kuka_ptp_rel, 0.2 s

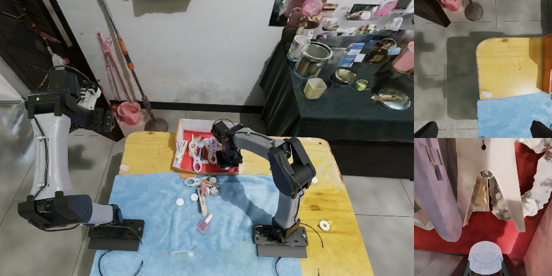R joints 36 107 72 -54 1 27, 269 -109 42, 1 1 -100, 15 -99 -1, 30. L joints 12 77 99 -85 7 12, 275 351 312, 46 -2 -89, -2 -100 1, 92. Camera -174 -13 923, 55 0 -83, 3 -100 3

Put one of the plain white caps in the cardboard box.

R: PTP_REL {A1 -0.13, A2 0.04, A3 -0.43, A4 0.43, A5 -0.08, A6 -0.01}
R: GRIP(23.9)
